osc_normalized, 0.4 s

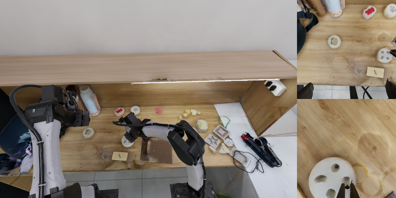R 330 80 66, 36 36 -86, 73 -68 2, 5. L 274 291 327, 50 1 -86, 0 -100 -1, 92. Camera -127 -5 864, 69 -5 -72, -7 -100 0

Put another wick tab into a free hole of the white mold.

[-0.003, 0.000, -0.018, 0.003, -0.010, 0.001, 1.00, 0.000, 0.000, 0.000, 0.000, 0.000, 0.000, -1.00]
